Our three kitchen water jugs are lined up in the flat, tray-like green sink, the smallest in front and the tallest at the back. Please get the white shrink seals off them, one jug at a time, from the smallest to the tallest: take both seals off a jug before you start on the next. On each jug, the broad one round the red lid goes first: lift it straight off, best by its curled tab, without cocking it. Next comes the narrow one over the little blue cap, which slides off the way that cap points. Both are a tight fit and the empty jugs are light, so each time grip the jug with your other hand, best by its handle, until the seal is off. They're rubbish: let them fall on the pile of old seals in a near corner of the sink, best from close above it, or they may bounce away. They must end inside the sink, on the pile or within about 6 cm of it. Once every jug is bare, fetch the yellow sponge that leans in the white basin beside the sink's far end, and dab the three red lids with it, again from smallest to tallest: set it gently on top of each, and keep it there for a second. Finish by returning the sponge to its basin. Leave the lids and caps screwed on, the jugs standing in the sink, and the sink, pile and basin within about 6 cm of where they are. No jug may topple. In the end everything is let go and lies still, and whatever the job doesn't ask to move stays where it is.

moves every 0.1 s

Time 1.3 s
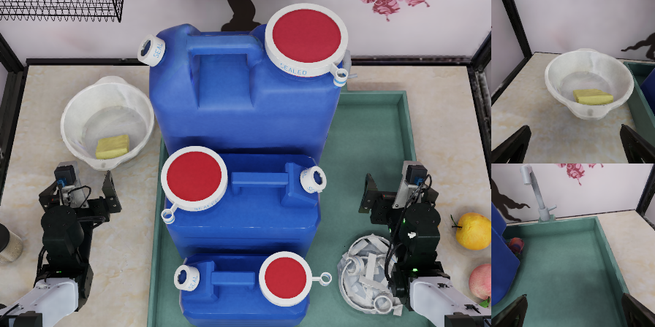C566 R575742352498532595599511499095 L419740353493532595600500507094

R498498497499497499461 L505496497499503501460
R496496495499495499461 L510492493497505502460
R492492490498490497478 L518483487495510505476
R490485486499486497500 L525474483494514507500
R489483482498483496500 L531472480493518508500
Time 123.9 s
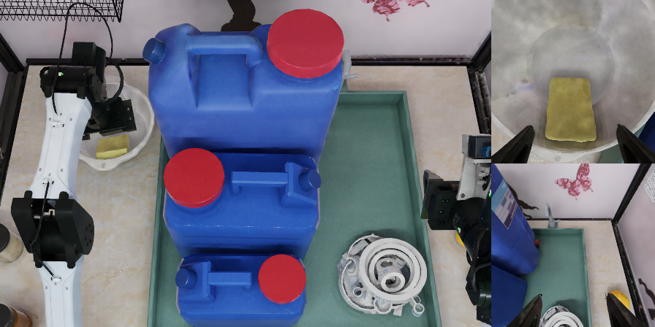C566 R579684330498553584600501501065 L427747380500599516599497516087

R499506496497500501500 L492509496496498500500
R499506496497500501500 L492509496496498500500
R499506496497500501500 L492510496496498500500
R500506496497500501500 L493508494496498500500
R499506496497499501500 L493505493496498500500
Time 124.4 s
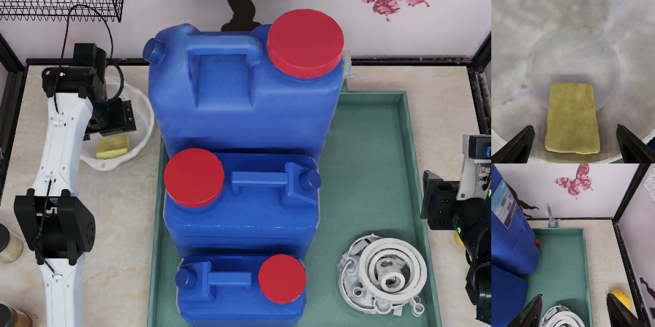C566 R579684330498554584600502501065 L426749381499599515599498517087

R499506496497499500500 L494503493496498500500
R499505497 L495503492496498499500
R499503498 L495503491495498499500
L495504489495498499500
L496503490495499499500
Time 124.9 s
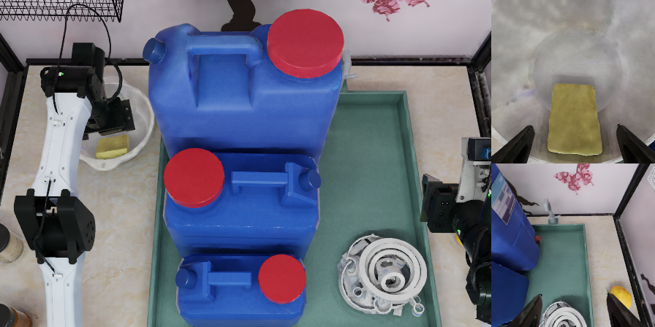C566 R579686329498556583600503501065 L425750382499599515598498518087

L498503492496499499500
L500502494
L502501497
L502501499
hold
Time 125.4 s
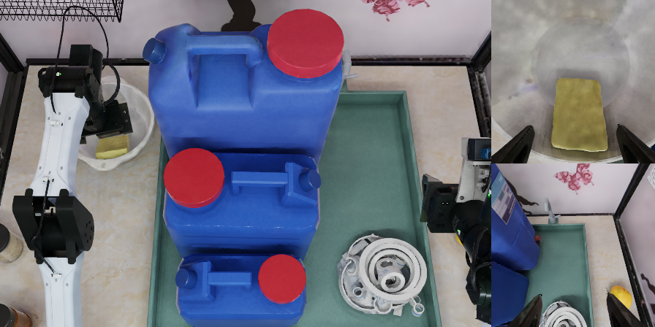C566 R579686329498556583600503501065 L424750380499599512598499519087

hold
L503510504499501500500
L504519507498501499500
L504525508497501499500
L504524504497501499500
L503518501
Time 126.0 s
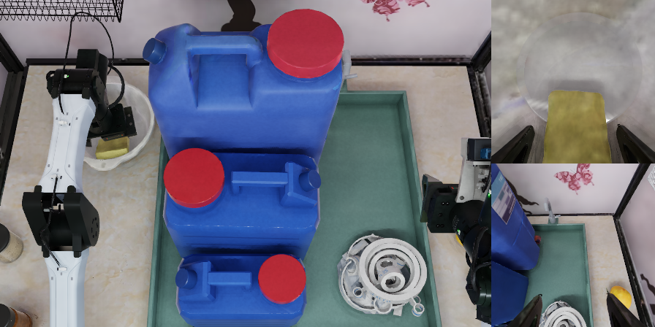C566 R579686329498556583600502501065 L425758381500600508598499519087

L503507501
L503503505502501500500
L502497508504501500500
L502499508503501500500
L502502507503501500500
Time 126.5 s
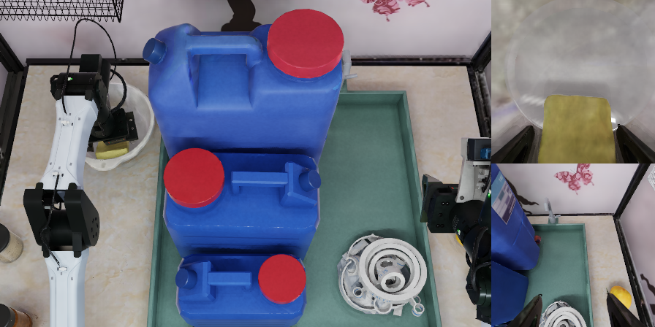C566 R579686329498556583600502501065 L425763381500600506598499519087

L502503506
L502506503
L502504504
L502499505
L502493506503502500500
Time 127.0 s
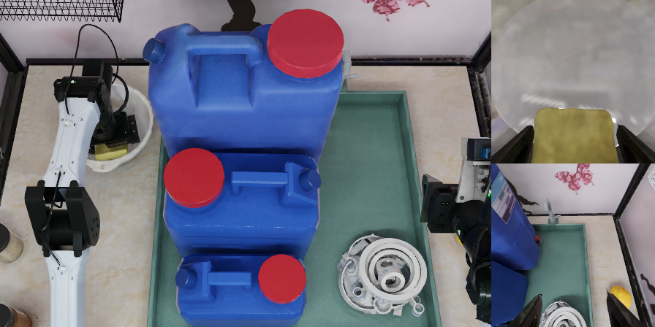C566 R579686329498556583600502501065 L425767381500600505598499519087

L502492505503502500500
L502492504503501500500
L502495502
L502495502
L502494503
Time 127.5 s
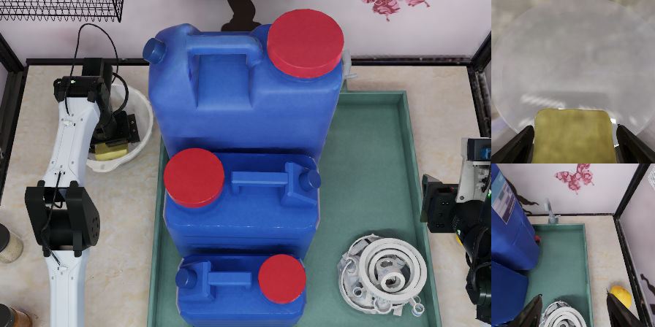C566 R579686329498556583600502501065 L425766381500600505598499519087

L501493503
L501493502
L501494502
L500494501
L500493501
